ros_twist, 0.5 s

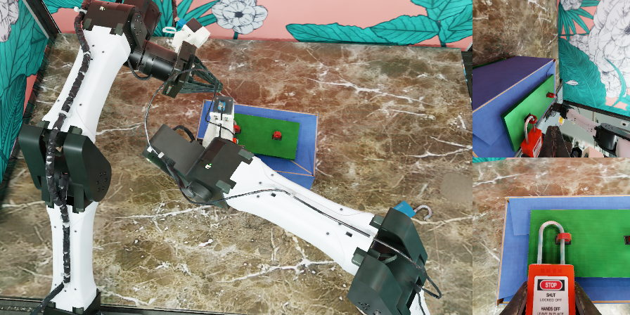R 326 64 180, 65 -7 -75, -13 -99 -3, 39. L 434 84 236, -12 -90 -42, -7 -42 91, 0. Camera -3 3 873, 41 5 -91, 6 -100 -2

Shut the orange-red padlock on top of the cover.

right_twist: {linear: {x: 0.005, y: 0.000, z: -0.002}, angular: {x: -0.01, y: -0.01, z: 0.00}}
right_gripper: {position: 0.026}
left_twist: {linear: {x: 0.001, y: 0.000, z: 0.001}, angular: {x: 0.00, y: 0.00, z: 0.00}}
left_gripper: {position: 0.000}
